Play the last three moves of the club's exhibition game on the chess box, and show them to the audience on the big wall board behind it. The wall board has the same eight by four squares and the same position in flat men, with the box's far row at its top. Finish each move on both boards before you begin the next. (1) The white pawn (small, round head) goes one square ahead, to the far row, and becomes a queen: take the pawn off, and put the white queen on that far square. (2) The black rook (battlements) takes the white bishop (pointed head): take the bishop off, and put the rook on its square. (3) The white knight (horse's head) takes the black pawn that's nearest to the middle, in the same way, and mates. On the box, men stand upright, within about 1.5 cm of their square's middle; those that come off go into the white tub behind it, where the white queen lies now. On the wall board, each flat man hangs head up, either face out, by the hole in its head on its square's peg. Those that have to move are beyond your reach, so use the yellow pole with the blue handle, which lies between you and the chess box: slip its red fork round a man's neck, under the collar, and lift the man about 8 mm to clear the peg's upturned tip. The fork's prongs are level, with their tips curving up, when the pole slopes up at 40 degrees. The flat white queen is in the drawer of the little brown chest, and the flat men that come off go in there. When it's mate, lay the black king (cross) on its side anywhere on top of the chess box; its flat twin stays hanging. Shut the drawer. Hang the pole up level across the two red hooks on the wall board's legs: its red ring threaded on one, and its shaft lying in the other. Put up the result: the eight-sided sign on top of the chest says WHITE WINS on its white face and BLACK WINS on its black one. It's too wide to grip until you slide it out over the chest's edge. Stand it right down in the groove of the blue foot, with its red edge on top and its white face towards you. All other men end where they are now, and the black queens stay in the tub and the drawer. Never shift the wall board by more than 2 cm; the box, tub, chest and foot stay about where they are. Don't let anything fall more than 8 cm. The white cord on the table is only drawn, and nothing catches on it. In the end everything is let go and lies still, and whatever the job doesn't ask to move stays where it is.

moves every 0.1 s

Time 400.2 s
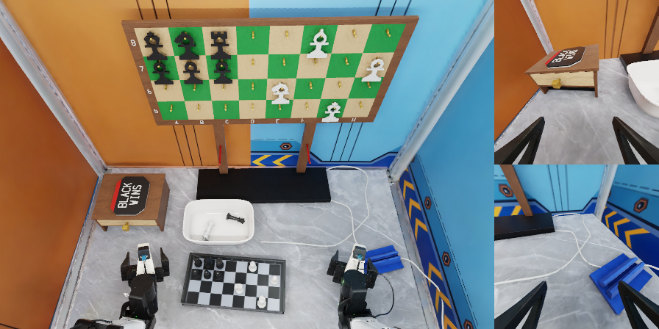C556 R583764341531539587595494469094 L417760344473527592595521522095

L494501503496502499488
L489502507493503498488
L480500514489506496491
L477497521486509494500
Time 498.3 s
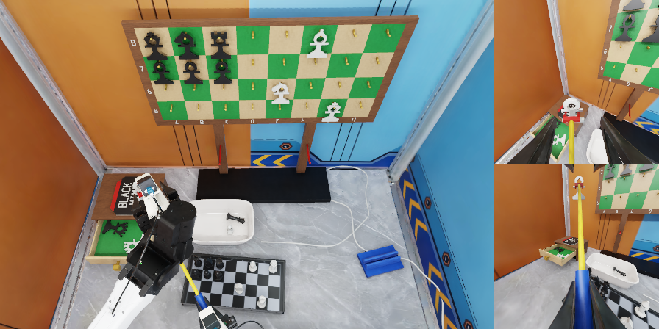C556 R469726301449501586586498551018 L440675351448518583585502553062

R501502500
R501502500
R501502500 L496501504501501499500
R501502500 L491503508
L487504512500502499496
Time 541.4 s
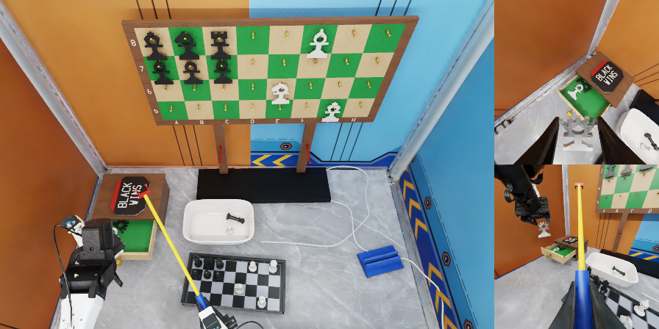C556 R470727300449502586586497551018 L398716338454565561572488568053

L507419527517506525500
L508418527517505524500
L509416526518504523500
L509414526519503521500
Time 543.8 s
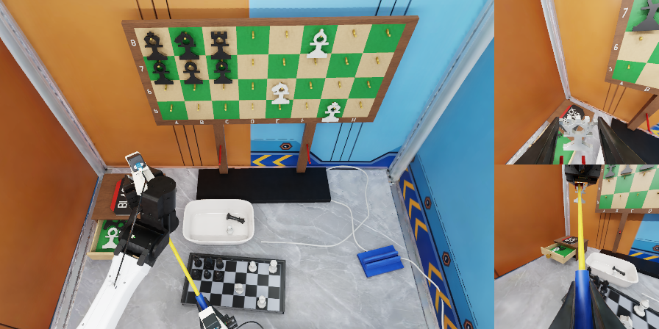C556 R470727300449502586586497551018 L429679366447521582584506553053

L495480491508499497500
L495480491507499498500
L495480491507499498500
L495479490507499498500
L495479490507499498500
L495480490507499498500
L495479490507499498500
L495479490507499498500
L495479490507499498500
L495479490507499498500
L495479490507499498500
L495481491507499498500
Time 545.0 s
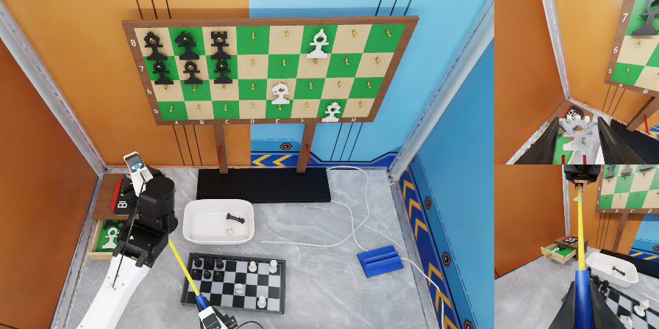C556 R470727300449502586586497551018 L429677365447519583585504553053

L496485493505499498500
L497493497503499499500
hold
hold
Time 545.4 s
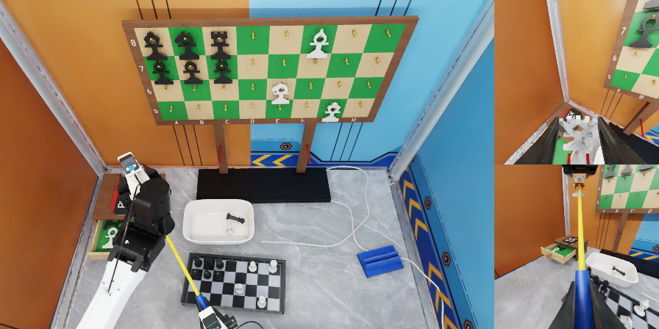C556 R470727300449502586586497551018 L428674364447517583585501553053

hold
hold
hold
hold
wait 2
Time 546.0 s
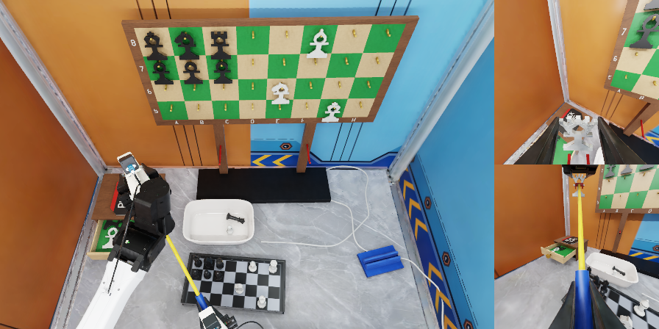C556 R470727300449502586586497551018 L428674364447517583584500554053

hold
L502502498499501501508
L504503496
L505503493499502501500
L506499490
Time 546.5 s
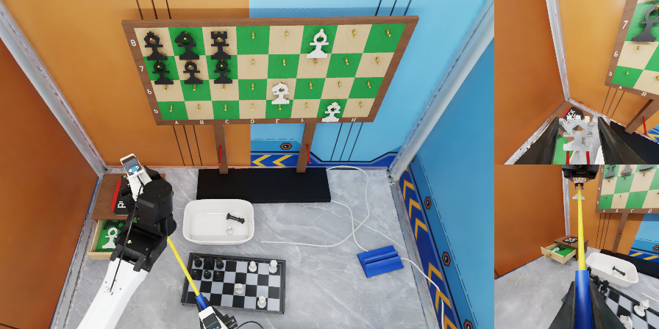C556 R470727300449502586586497551018 L429677364447518583584503553054

L506495487501503500500
L505492487502503500500
L504492488
L505494490501503500500
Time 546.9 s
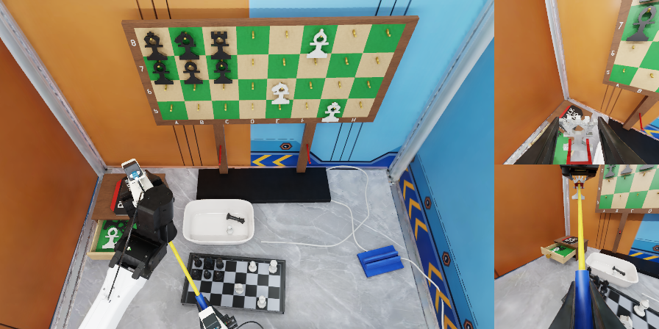C556 R470727300449502586586497551018 L430676361449518584586502552054

L506495490
L505497490
L505497492
L504498493
